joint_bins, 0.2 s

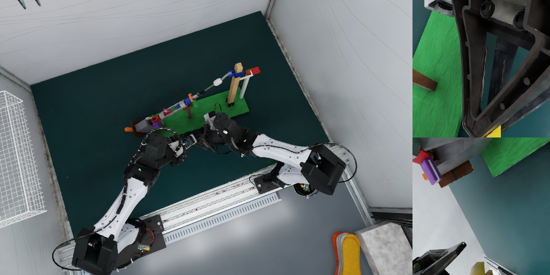R joints 38 76 36 8 -26 92, 247 -15 137, 33 81 -48, -45 -32 -83, 16. L joints -42 78 46 -11 17 35, 246 16 130, 32 -69 -65, -95 -21 -25, 46. Camera 9 12 1093, 23 -8 -97, -34 -94 0

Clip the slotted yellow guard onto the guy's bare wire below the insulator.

128 128 128 128 128 128 0 128 128 128 128 128 128 10
